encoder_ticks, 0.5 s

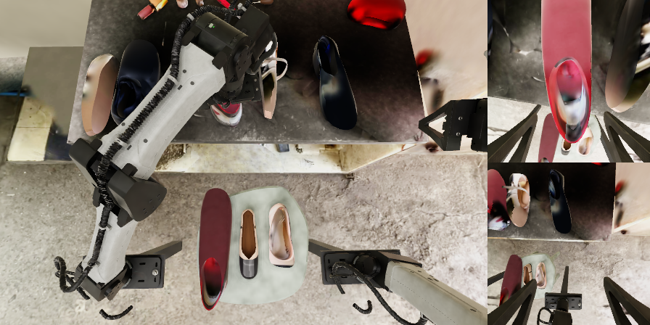R joints -11 78 98 -85 -7 -12, 275 -346 305, 42 4 -91, 4 -100 -2, 93. L joints -37 142 145 -84 -11 -46, 425 30 130, 24 6 -97, 18 -98 -1, 93. Camera 135 2 638, 23 -1 -97, -2 -100 1
1917,2941,3161,1078,1972,1910,93,1628,3660,3693,1097,1923,1522,93

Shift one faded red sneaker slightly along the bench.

1917,2941,3161,1078,1972,1910,93,1628,3638,3692,1111,1882,1526,94
